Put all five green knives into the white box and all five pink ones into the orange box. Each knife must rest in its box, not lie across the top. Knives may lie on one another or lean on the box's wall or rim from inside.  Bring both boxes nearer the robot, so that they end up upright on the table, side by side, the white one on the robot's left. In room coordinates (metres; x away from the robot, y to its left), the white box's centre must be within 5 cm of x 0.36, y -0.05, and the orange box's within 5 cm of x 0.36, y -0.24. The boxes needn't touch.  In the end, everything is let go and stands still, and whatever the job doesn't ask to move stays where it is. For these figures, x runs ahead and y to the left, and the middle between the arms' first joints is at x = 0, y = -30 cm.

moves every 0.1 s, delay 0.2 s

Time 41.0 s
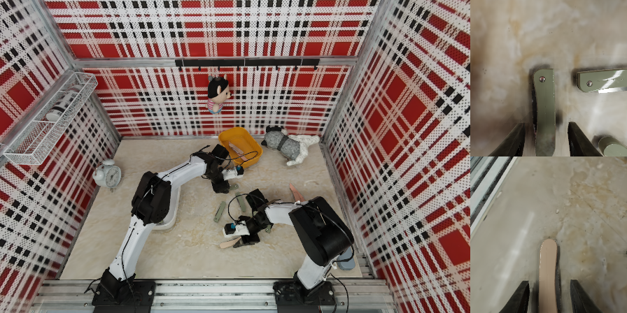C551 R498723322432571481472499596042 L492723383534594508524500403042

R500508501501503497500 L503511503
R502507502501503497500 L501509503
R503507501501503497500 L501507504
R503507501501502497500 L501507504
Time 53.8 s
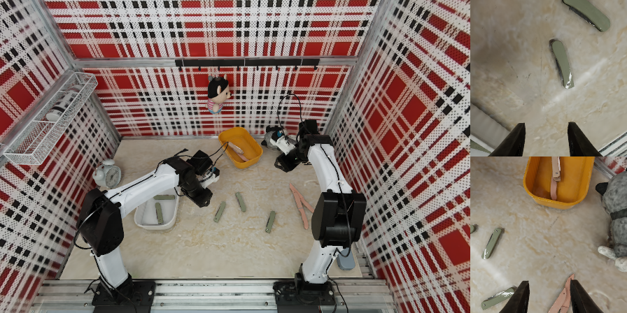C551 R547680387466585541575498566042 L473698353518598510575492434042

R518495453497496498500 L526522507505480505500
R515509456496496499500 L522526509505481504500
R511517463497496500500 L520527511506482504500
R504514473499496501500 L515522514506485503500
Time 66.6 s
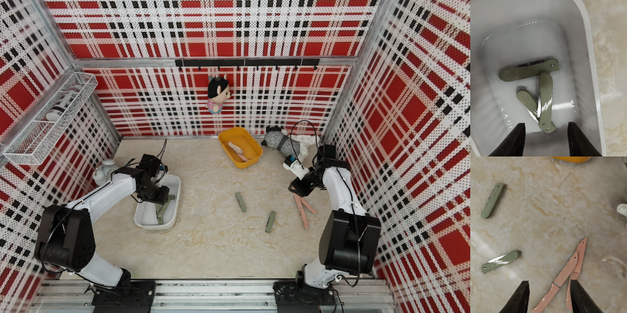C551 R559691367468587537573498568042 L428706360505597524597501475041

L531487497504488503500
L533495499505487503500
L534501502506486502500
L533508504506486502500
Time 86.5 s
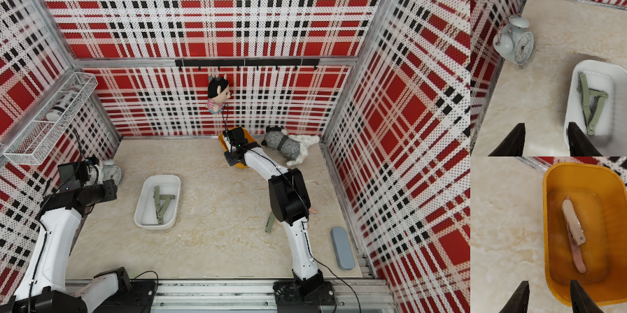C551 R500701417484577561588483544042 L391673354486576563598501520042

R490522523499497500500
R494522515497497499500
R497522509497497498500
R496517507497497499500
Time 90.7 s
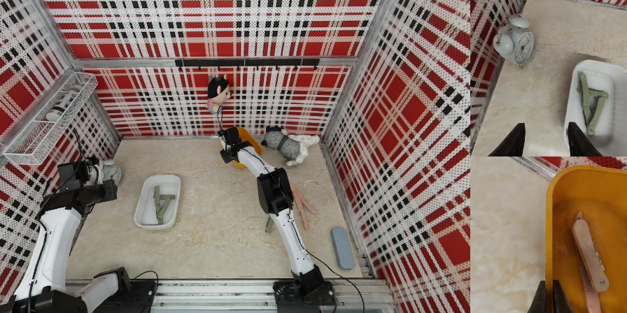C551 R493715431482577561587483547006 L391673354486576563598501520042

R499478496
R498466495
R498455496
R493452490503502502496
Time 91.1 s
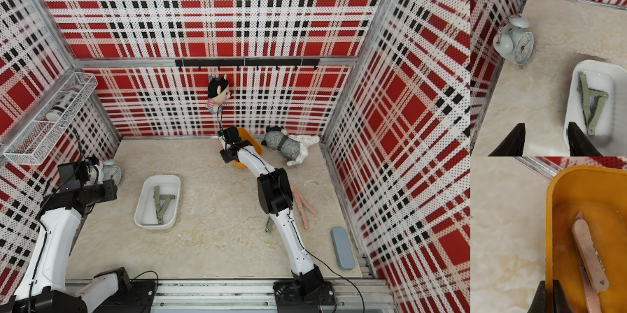C551 R494714430483579559587483547006 L391673354486576563598501520042

R487455483504503502496
R481467471503504502496
R477467465505506502496
R476463467508509503496
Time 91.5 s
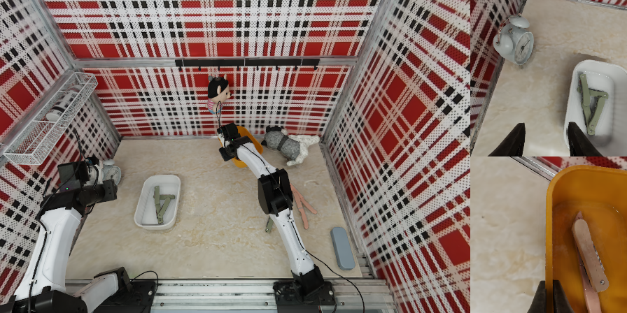C551 R492710426484581557587484547006 L391673354486576563598501520042

R477459474511512504496
R480461478512515504496
R483465480512516504496
R485467479511517504496
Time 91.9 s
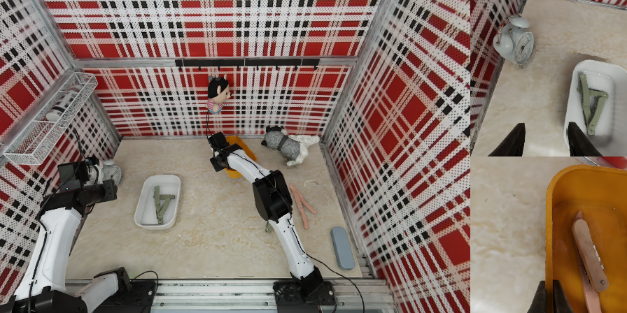C551 R484711412488583554588484545006 L391673354486576563598501520042

R485468478511518504496
R485468477511518504496
R486468475511518503496
R488469474510518503496
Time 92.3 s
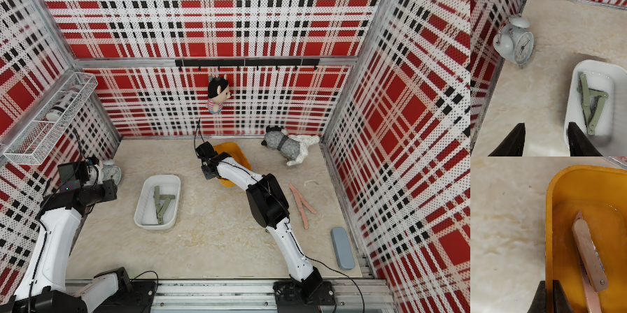C551 R477712403494582556592483535006 L391673354486576563598501520042

R490471473509518502496
R492473472508519502496
R492474471508519501496
R491475472508518501496
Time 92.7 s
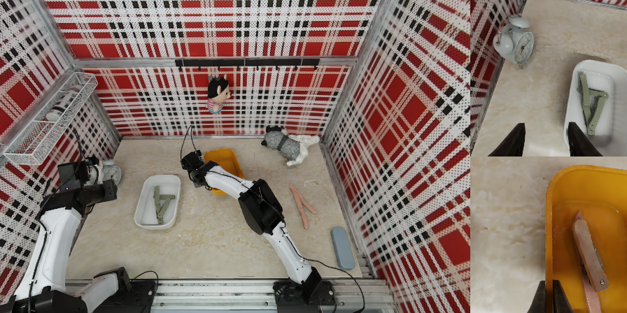C551 R470712394499581559595483525006 L391673354486576563598501520042

R490478473508518501496
R491486472507517499496
R494496471505515497496
R496503470504513496496
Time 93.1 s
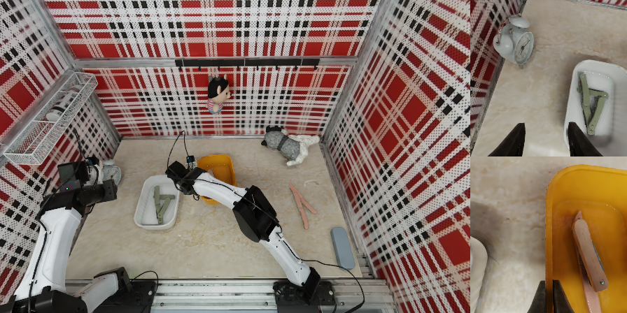C551 R462707382505579561598485511006 L391673354486576563598501520042

R498504472504511495495
R501498481505509496495
R502496487506507496495
R504495490507506496495
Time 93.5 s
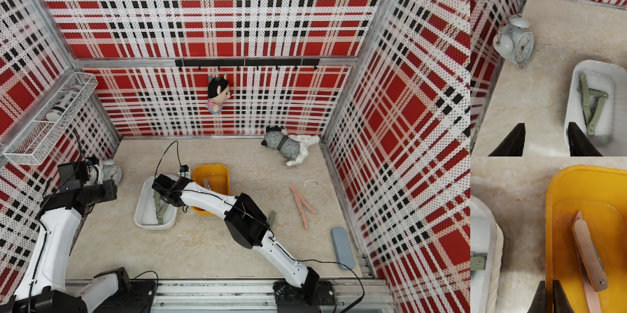C551 R456711372510580559599485503006 L391673354486576563598501520042

R504495492507505496495
R503497493507504496495
R503496494506503496495
R504497497506503496495
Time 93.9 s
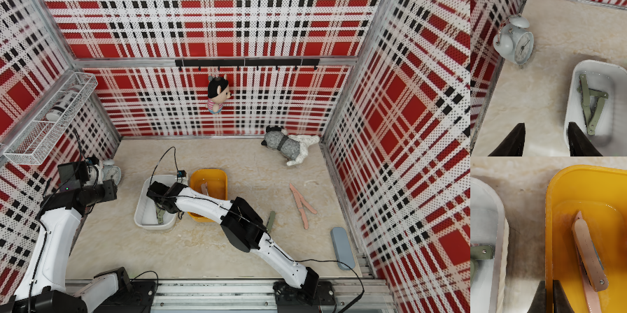C551 R454712367512580559599486500006 L391673354486576563598501520042

R506498499506502496495
R506499500506502496495
R506500500506502496495
R506501499506502495495
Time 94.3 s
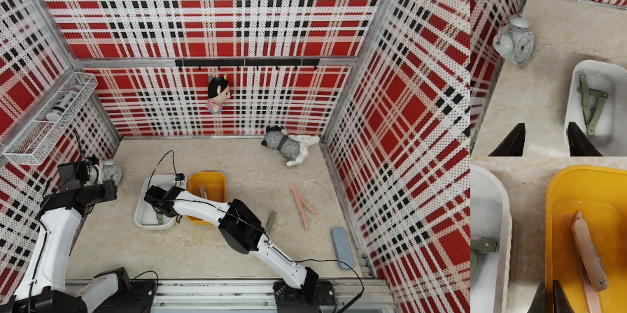C551 R453713365512580559599486500006 L391673354486576563598501520042

R507501500506502495495
R508501500505502495495
R508500501505502496495
R508499501505502496495
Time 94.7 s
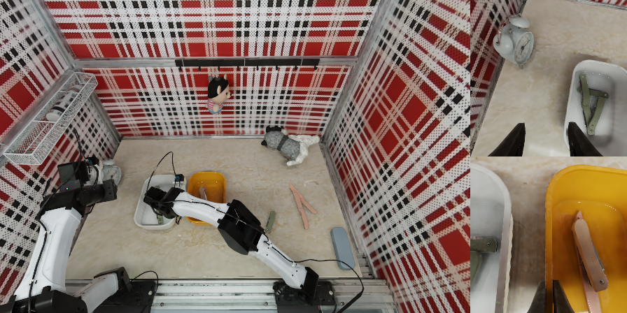C551 R452714365512579560599486499006 L391673354486576563598501520042

R508499501504502496495
R508499500504502496495
R507499500504501496495
R506498501503501496495
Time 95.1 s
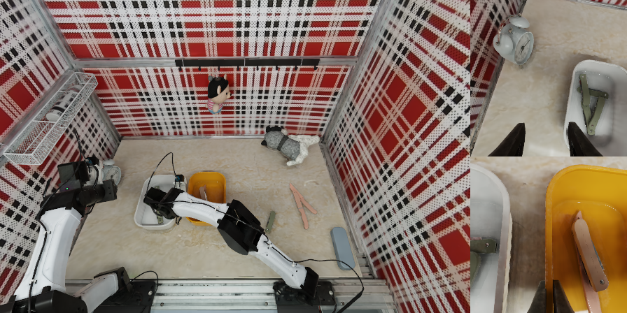C551 R452714365513578561599485498006 L391673354486576563598501520042

R504496501503500498495
R502495502
R501496501
R500495501
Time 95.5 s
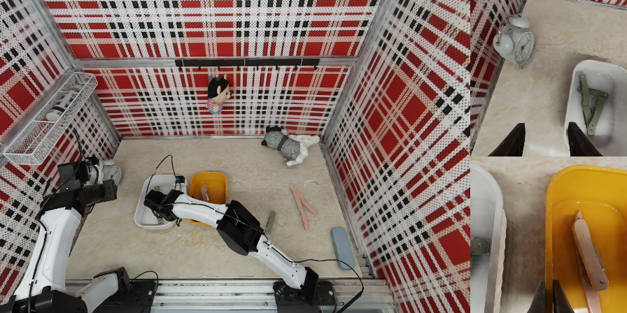C551 R454715365515577562598482497006 L391673354486576563598501520042

R499495501
R499496500
R499496500
R499496500
R499496500
R499496500
R499496500
R499496500
R499496500500500501537
R499496500500500501537
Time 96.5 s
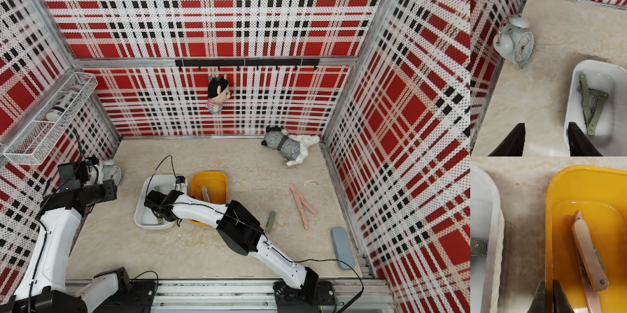C551 R454715365516576563598481497006 L391673354486576563598501520042

R499497500499500501526
hold
R499502499
R499503499
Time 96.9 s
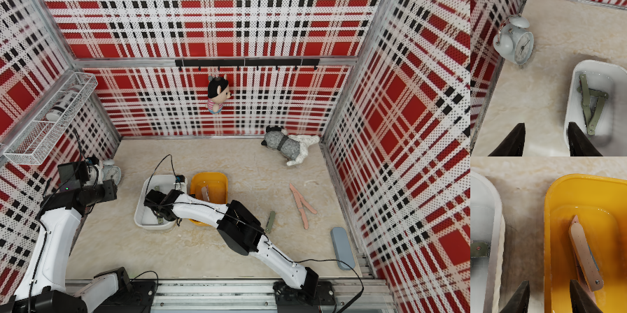C551 R454713365516575564598481497041 L391673354486576563598501520042

R499492499
R499481498
R499470498
R502467497
R510469495496499499500
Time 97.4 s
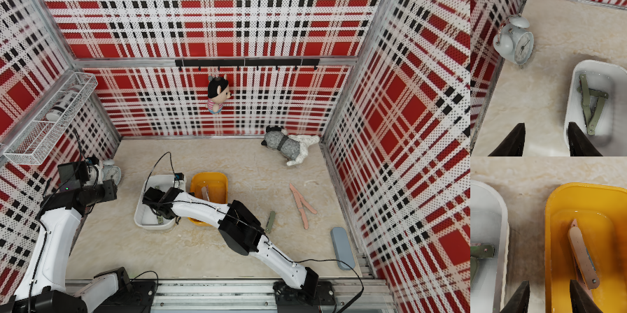C551 R453708366515575565598483496041 L391673354486576563598501520042

R517474493495499497500
R529486492495499497500
R537493492495499498500
R541503492495499499500
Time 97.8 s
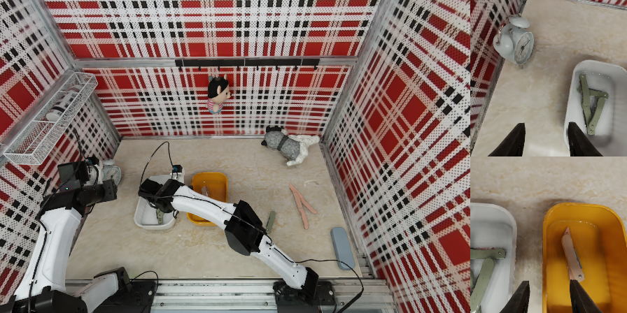C551 R454697366513575565599485497041 L391673354486576563598501520042

R537508499497500502500
R534513501497499504500
R532516500497499504500
R530515499497498505500
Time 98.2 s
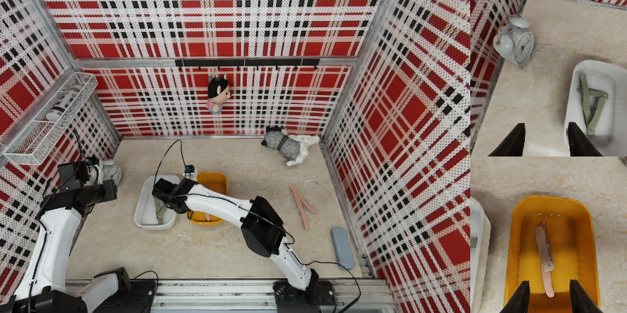C551 R469694361516576562598480498041 L391673354486576563598501520042

R529513499498498506500
R530513499497497506500
R530513499497497506500
R530514500497497505500
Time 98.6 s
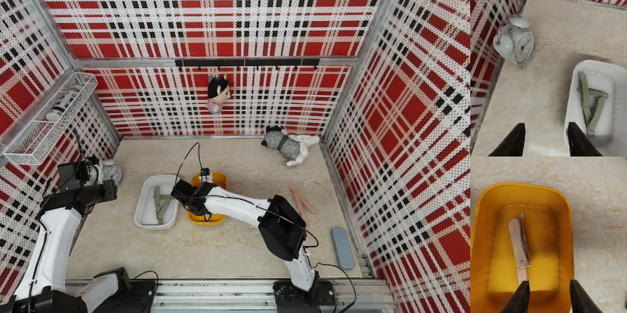C551 R481697360516578561598481499041 L391673354486576563598501520042

R530515499496497505500
R530515498496497505500
R531515497496497505500
R531515496496496505500
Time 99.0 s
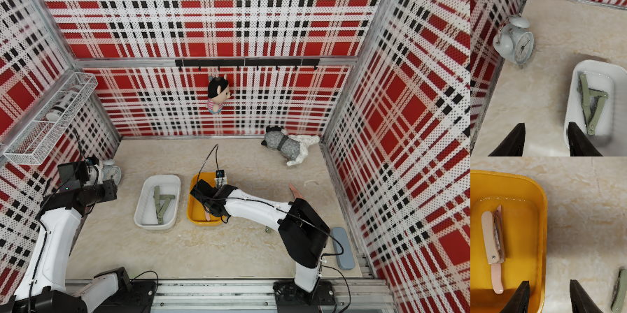C551 R495699358513580559599484501041 L391673354486576563598501520042

R531515496496496504500
R531515497495496504500
R531516497495495504500
R531516496495495504500
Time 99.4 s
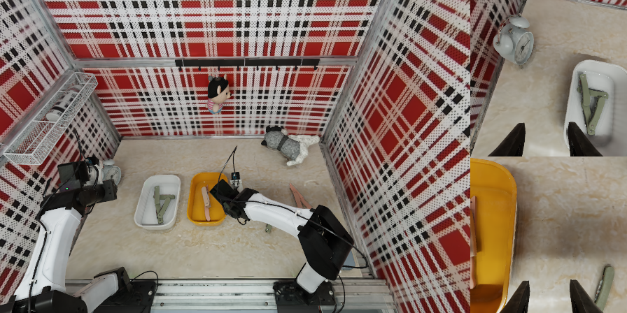C551 R507701357511582557599486502041 L391673354486576563598501520042

R531516495495495504500
R530516495496494505500
R530516495496494505500
R530516495496494504500
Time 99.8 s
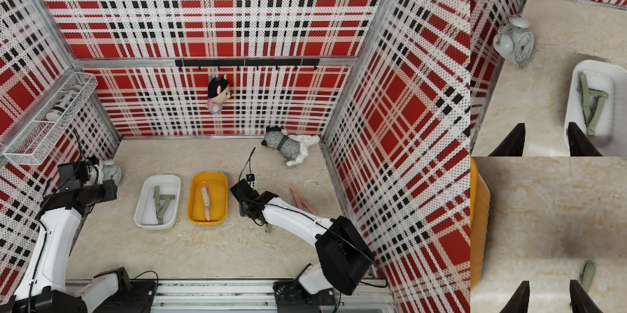C551 R521704355508584553599488503041 L391673354486576563598501520042

R529515496496494504500
R528515496496493504500
R529516495496493504500
R529516494496493504500
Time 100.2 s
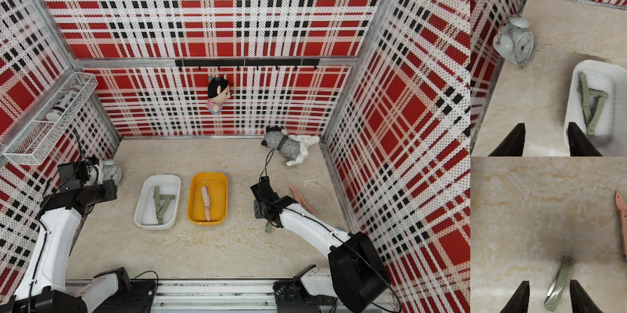C551 R534707353506586551599491504041 L391673354486576563598501520042

R528516494496493504500
R528515494496493504500
R528515495497492505500
R528515495498492505500
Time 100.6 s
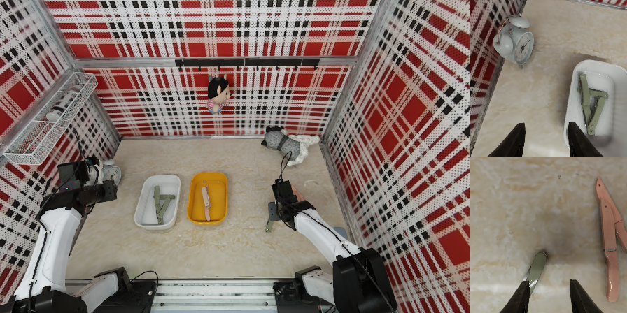C551 R547709351505587548600492504041 L391673354486576563598501520042

R527515495498492505500
R526514495499491504500
R524513497499491504500
R514512498500492504500
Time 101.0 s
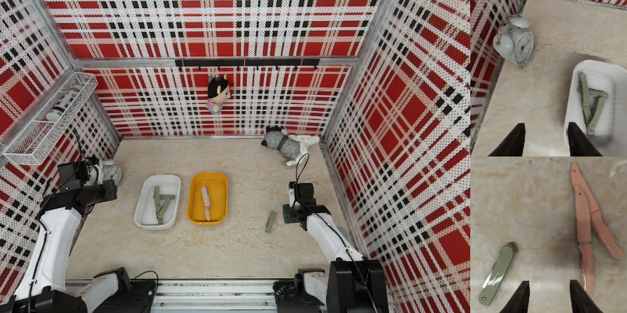C551 R560712349504589546600493504041 L391673354486576563598501520042

R509512498500492505500
R507513498499493505500
R509514497499494505500
R507513498499495505500
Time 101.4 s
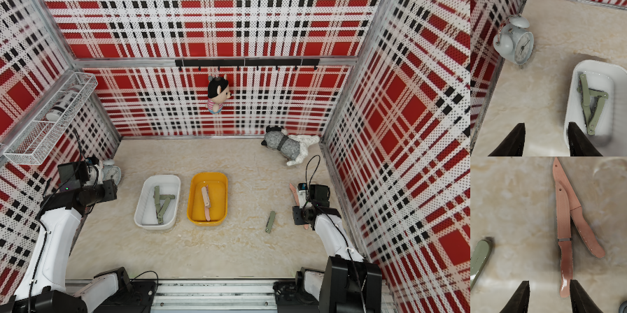C551 R569713348503589546600493507041 L391673354486576563598501520042

R502511499499495505500
R500511500499495505500
R500510500500496505500
R502509500500497505500
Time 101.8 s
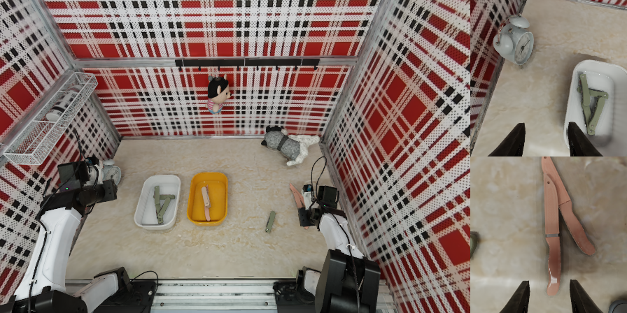C551 R573714347502589545599493509041 L391673354486576563598501520042

R502509501500497505500
R502509501500497505500
R499508502500497505500
R497506503501497505500
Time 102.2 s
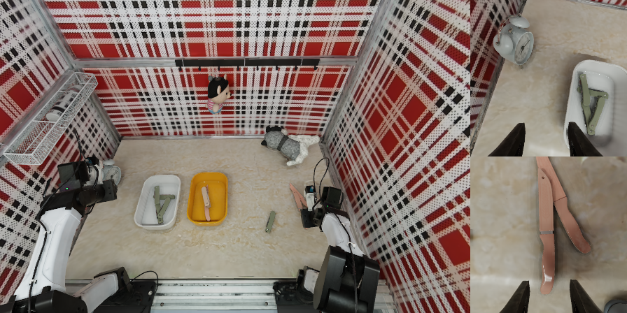C551 R575715346502589545599494509041 L391673354486576563598501520042

R494505504501497505500
R494505504501498505500
R495506504501498505500
R495506504501498505500
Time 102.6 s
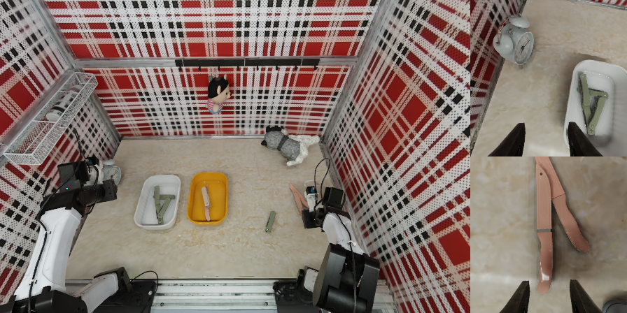C551 R576716346501590544599494510041 L391673354486576563598501520042

R496505503501498504500
R496502501501499503500
R497501500
R498502498
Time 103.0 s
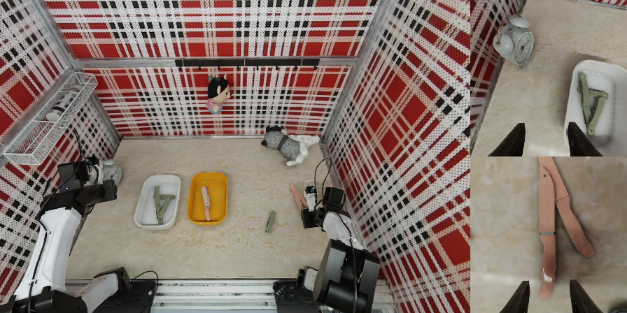C551 R576717347498589545599497512041 L391673354486576563598501520042

R500503498
R500503497
R500502498
R500501498
